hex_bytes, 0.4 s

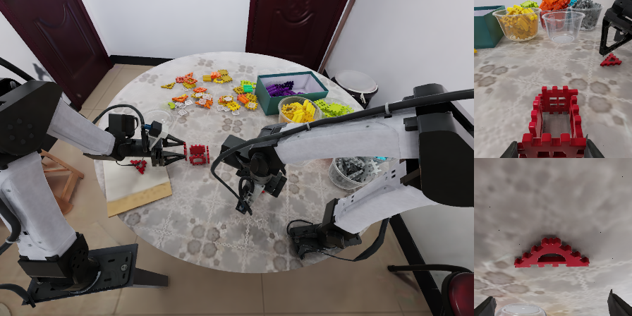R 114 514 285, 17 94 31, -86 -1 51, 90. L -148 503 384, 97 20 16, 16 4 -99, 50. Camera 563, 6 81 58, 100 -8 0

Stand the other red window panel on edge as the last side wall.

8008008008008008000117C88048347E781B81A7EA
